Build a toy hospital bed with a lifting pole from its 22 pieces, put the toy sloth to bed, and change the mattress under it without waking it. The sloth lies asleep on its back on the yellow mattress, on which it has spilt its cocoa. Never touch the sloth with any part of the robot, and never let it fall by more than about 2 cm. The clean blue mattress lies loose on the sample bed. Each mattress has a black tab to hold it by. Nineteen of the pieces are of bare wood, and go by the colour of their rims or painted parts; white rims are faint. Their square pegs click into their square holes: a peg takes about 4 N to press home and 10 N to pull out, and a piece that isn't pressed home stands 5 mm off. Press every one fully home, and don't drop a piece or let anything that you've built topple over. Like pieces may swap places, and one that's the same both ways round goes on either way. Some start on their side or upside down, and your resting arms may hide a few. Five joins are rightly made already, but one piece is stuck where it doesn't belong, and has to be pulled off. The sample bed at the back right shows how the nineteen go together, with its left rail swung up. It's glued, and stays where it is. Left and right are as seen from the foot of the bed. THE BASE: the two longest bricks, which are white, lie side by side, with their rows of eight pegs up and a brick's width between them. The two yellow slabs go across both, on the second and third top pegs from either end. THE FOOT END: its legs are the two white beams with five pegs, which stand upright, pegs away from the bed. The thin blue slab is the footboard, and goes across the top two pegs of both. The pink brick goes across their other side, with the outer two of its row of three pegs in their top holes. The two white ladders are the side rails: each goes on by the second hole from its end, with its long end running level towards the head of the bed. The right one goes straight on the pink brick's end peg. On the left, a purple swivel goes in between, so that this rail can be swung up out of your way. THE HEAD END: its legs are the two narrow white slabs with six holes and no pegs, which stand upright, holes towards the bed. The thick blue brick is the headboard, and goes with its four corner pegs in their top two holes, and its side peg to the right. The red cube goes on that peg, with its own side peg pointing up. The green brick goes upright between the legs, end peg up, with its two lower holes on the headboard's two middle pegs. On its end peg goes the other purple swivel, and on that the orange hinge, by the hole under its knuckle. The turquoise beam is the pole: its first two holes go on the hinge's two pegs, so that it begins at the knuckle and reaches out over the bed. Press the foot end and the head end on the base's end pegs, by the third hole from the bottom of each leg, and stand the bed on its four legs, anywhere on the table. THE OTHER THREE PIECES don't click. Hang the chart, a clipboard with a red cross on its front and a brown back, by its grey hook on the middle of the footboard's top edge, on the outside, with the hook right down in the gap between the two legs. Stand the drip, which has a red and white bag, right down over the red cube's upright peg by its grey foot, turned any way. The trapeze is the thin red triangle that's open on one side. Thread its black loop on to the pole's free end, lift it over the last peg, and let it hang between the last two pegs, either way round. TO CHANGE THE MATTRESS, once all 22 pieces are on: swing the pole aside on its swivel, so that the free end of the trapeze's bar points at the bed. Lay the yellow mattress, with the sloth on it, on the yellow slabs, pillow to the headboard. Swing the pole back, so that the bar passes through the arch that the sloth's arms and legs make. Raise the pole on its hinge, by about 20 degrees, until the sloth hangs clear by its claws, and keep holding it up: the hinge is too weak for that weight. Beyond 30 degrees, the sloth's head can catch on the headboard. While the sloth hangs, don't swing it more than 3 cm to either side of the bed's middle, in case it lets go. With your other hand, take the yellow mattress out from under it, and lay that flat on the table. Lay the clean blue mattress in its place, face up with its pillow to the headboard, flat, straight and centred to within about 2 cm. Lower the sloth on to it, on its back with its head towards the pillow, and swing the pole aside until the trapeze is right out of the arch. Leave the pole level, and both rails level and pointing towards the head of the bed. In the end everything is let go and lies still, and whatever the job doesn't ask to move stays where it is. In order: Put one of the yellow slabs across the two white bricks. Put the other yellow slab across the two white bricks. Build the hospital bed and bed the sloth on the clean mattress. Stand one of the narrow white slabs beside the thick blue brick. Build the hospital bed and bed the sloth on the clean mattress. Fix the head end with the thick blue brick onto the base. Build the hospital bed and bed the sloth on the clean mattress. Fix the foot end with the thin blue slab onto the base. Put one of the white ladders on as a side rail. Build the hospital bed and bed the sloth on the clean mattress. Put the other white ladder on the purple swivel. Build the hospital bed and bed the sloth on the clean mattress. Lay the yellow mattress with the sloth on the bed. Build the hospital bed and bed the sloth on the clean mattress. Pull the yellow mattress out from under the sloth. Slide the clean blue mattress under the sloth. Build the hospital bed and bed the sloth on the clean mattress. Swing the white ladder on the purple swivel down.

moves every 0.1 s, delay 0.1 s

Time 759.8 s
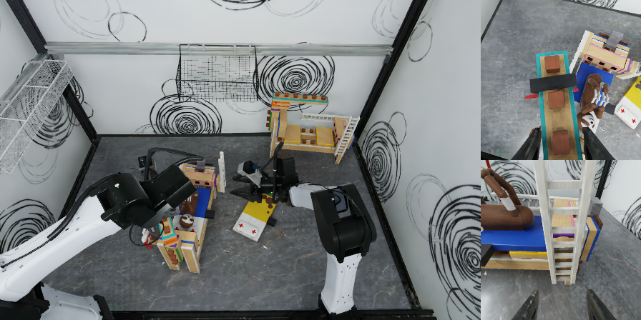C550 R495693385406529518516493598044 L449656348484578560596499527042

R499492501502498502500 L491498498503492501500
R499492501502498502500 L492498498503493501500
R499492501502498502500 L493498499503494502500
R499492501502498502500 L495498499502495502500
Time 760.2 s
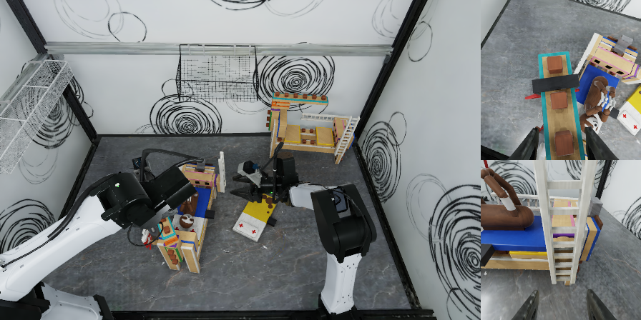C550 R495693385406529518516493598044 L446656347480578559594498534046

R499492502 L496498500502497502500
R499493502 L497498501502498502500
R500495502 L497498501503499502500
R500497501 L498498501503499502500
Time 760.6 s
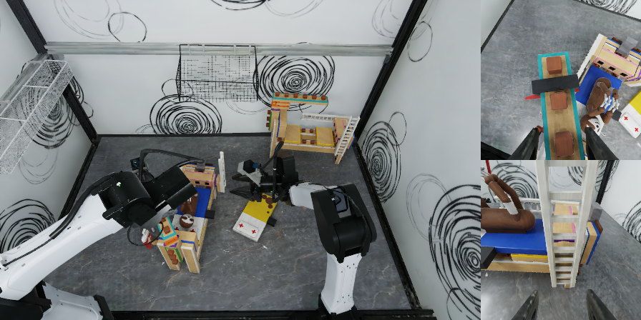C550 R495691385405527516515493599044 L446656347478578558593499537046

R500498502 L498498501503499502500
R500498502 L498498501503499502500
R500498502 L498498501
R500498502 L498498501
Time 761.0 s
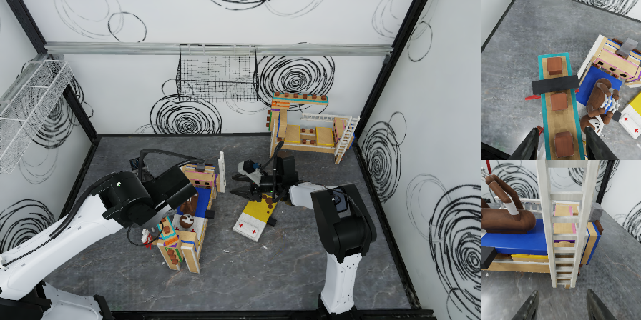C550 R495691385405527516515493599044 L446656347478578559593498538046

R500498502 L498498501
R500498502 L498498501
R501498501 L499498500
R501499501
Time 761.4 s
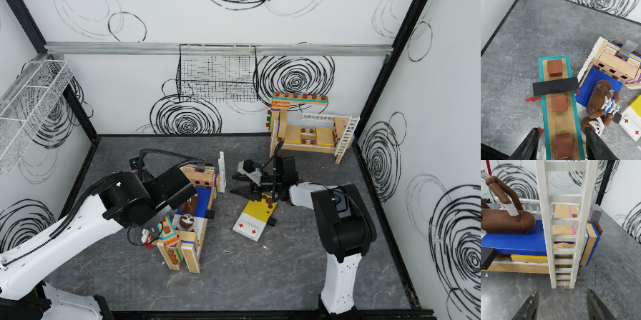C550 R495691385405527516515492599044 L445655347477577560593499538046

hold
hold
hold
R495503503501501501500
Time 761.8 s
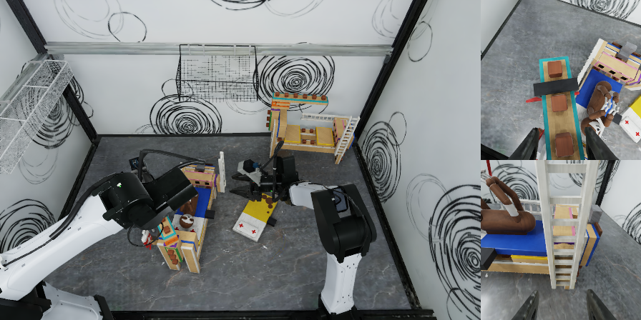C550 R495691385405527516514492599044 L445655347476576560592499538046

R489506506502500501500
R488509506
R487509505
R487508504
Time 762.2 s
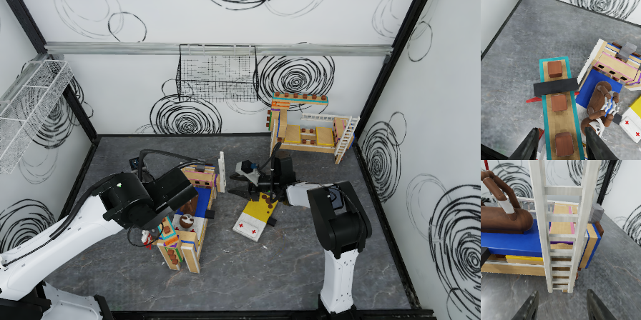C550 R492693386405525515513490599044 L445655347476576561593499538046

R488508505
R489509505
R492508504
R493506504
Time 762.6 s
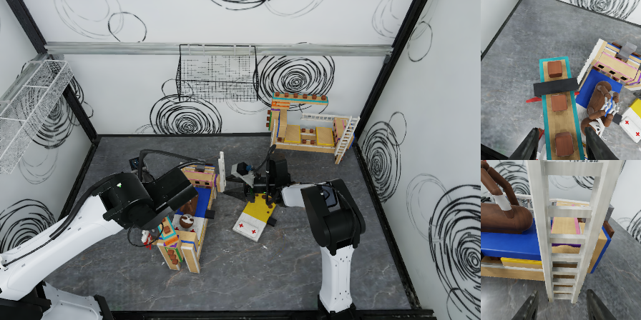C550 R489695386404525514512490599044 L445655347476576561593499538046

R494506504
R493507504
R493508504
R494507504499502499500
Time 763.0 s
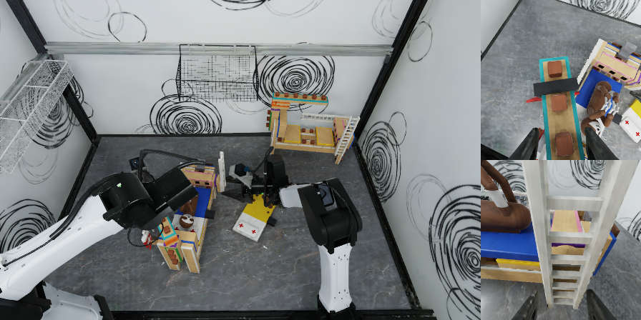C550 R487697387404525514512490599044 L445655347476576561593499538046

R495505504
R497503503
R498503502
R498503502
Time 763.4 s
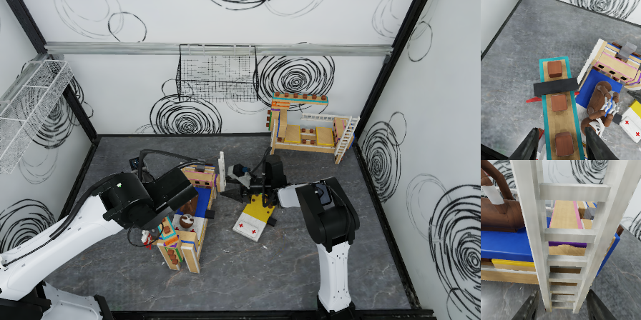C550 R486698387404525514512490599044 L445655347476576561593499538046

R498503502498502499500
R498503502498502499500
R498503502498502499500
R499504501498502499500
R499504501498502499500
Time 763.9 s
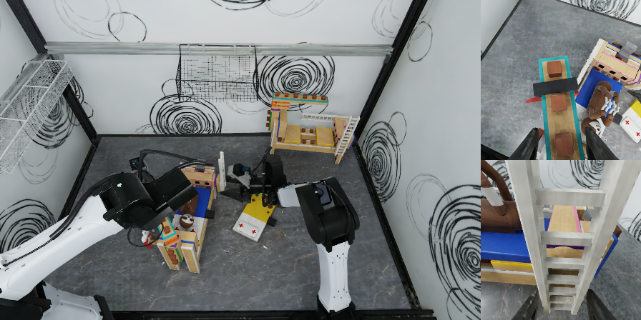C550 R486697387404524514512490599044 L445655347476576560593499538046

R499504501499502499500
R499503501
R499503501
R499503501
R499503501
R499503500
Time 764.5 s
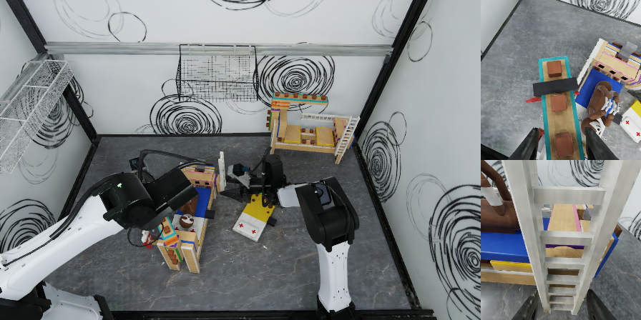C550 R486698387404524514512490599044 L445655347476576560593499538046

R499503500
R500503500
R501503500
R501503500
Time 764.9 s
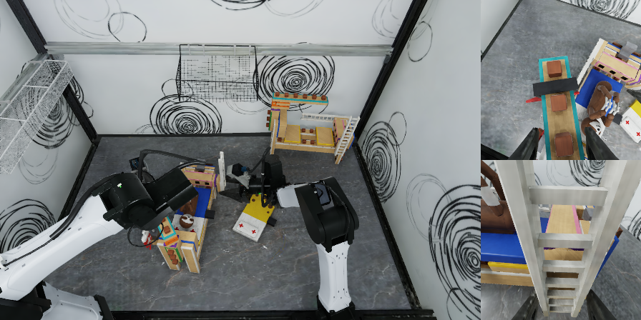C550 R486698388404525515513490599044 L445655347476576560593499538046

R501503500
R501503499
R501502499
R501502499
R501502499
R501502499
R501502499499501499460
R501502499499501499460
R501502499499501499469
R501502499499501499469
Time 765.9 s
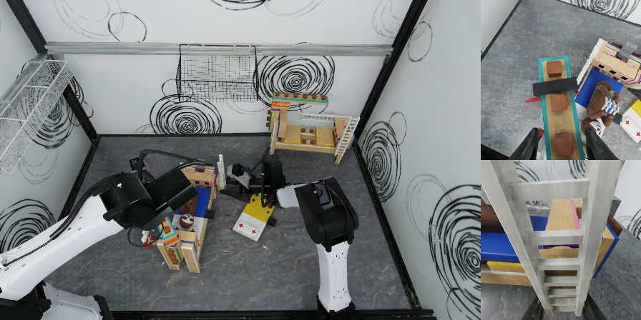C550 R486698388404525515513490599032 L445655347476576560593499538046

R501502499499501499469
R501502499
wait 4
R501501498
R500501498
hold
R501501498
hold
hold
R501501498
R500501498
hold
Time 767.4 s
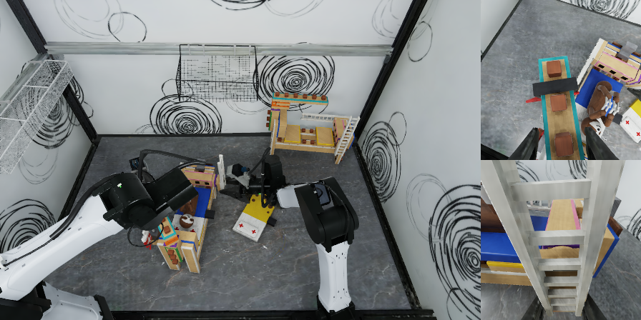C550 R486698388405525516514490599032 L445655347476576560593499538046

hold
hold
hold
hold
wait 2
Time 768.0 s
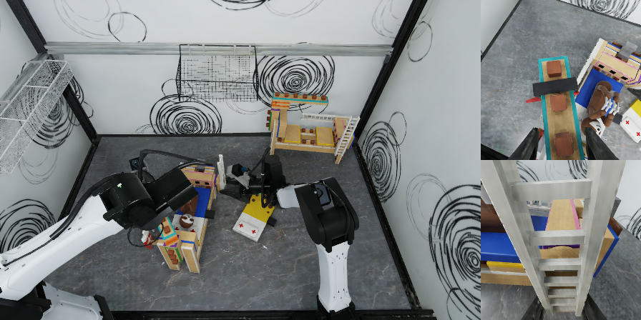C550 R486698388405525516514490598032 L445655347476576560593499538046

R501500502506500499490
R501499505513500499490
R501498508520500498490
R501497510526500497490
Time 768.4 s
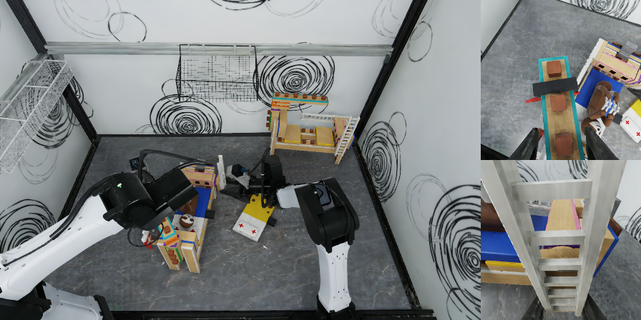C550 R486698388405526517514486598032 L445655347476576560593499538046

R501495512531500497490
R502493513535500496490
R502492513539500496490
R502490514542500496490
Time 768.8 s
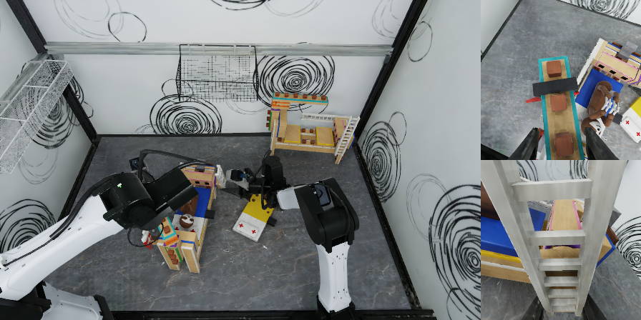C550 R486697390406524524513463592032 L445655347476576560593499538046

R502488514544500495490
R502486514545500495490
R501485513546500495490
R501484512546499496490
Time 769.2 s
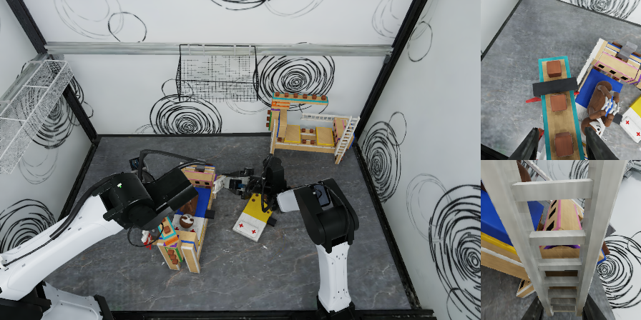C550 R487695393407520532511433573032 L445655347476576560593499538046

R501484510545499496490
R501484509544499496490
R501485507541499497490
R501486506537499497490
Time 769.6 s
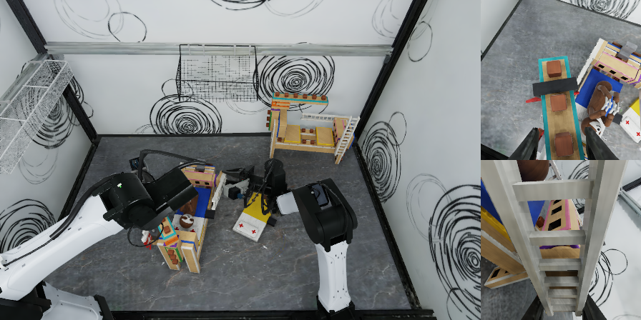C550 R487693395408513537506411545032 L445655347476576560593499538046

R500488505533499498490
R501489504530499498490
R501491503526499499490
R500493502522499499490
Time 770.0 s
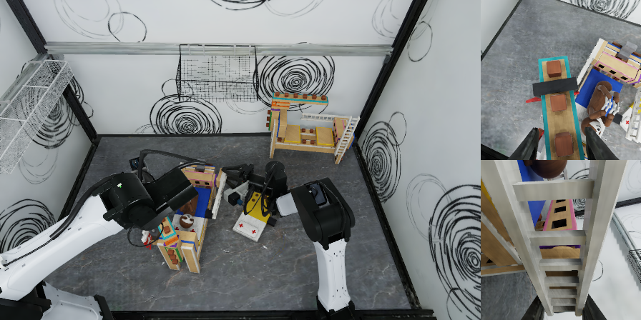C550 R487690396408506539502402521032 L445655347476576560593499538046

R500495501517499499490
R500496501513499500490
R500497501510499500490
R500498501508499501490
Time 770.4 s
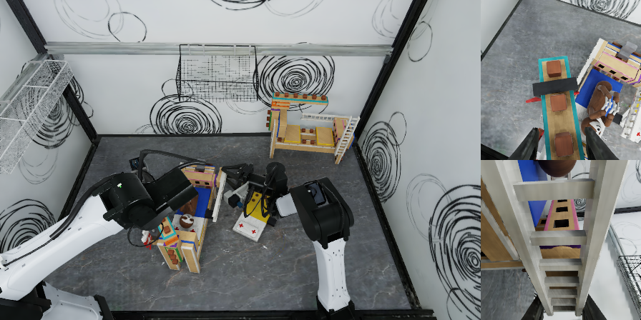C550 R487689396408504539501401510032 L445655347476576560593499538046

R500498501507499501490
R500498501507499501490
R500499501505499501527 L500500500500500500540
R500499501504500501527 L500500500500500500540
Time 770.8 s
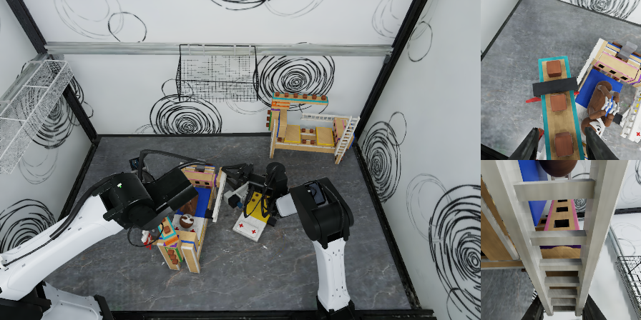C550 R487689396408503539500400509033 L445655347476576560593499538055

R500499501504500501524 L500500500500500500526
R500498501504499501500 L500500500500500500505
R500497502505499501500
R500496502505499501500
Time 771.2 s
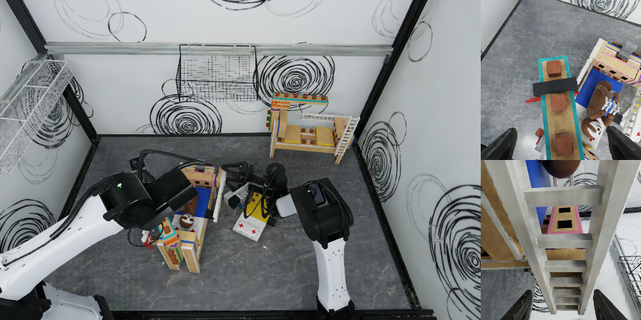C550 R487690396408504539500400510058 L445655347476576560593499538089

R500496502505499501500
R500496502505499501500
R500497502505499501500
R500496502505499501500
R500496502505499501500
R500496502505499501500
R500496502505500501500
R500496502505500501500
R500496502504500501500
R500496502504499501500
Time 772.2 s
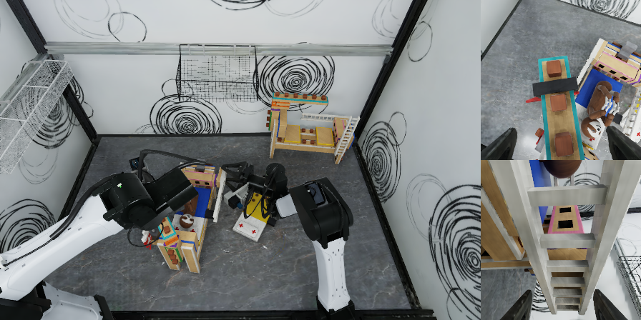C550 R487690396408504539500400509058 L445655347476576560593499538089

R500496502504499501500
R500496502504499501500
R500495502504500501500
R500495503504500501500
R500495503504500501500
R500495502504500501500
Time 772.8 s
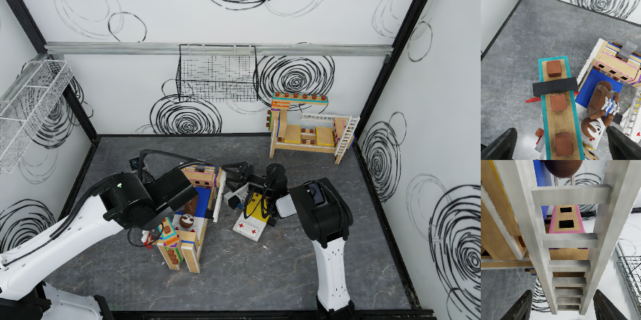C550 R487690396408503539500400509058 L445655347476576560593499538089

R500495502503500501500
R500495502503500501500
R500495502503500501500
R500495502503500501500
R500495502503500501500
R500495502503500501500 L498497503499501501500
R500495502503500501500 L496493506498502501500
